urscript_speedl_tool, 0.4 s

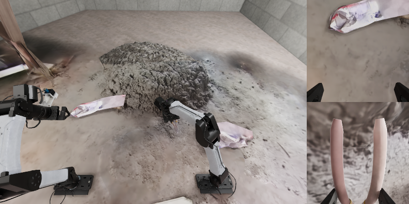R 152 791 475, 33 91 26, 92 -37 12, 57. L -490 575 364, -2 89 46, 100 0 3, 95. Camera 872, 1 79 62, 100 -1 0

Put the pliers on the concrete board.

speedl(in_tool([0.001, 0.003, -0.003, 0.01, 0.01, 0.01]), a=5) # right
rq_move(214) # right
speedl(in_tool([0.000, 0.000, 0.000, 0.00, 0.00, 0.00]), a=5) # left
rq_move(0) # left
